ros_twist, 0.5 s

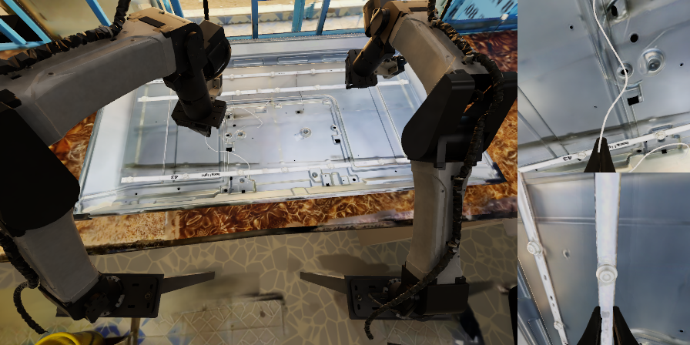R 564 -277 37, 27 2 -96, -96 -9 -27, 13. L 358 115 89, -1 1 -100, -22 -98 0, 0. Camera 61 -12 552, 38 0 -92, 1 -100 0

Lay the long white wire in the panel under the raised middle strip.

right_twist: {linear: {x: 0.000, y: -0.001, z: -0.003}, angular: {x: 0.00, y: 0.01, z: 0.00}}
right_gripper: {position: 0.000}
left_twist: {linear: {x: 0.001, y: 0.000, z: -0.054}, angular: {x: 0.01, y: 0.01, z: 0.01}}
left_gripper: {position: 0.000}
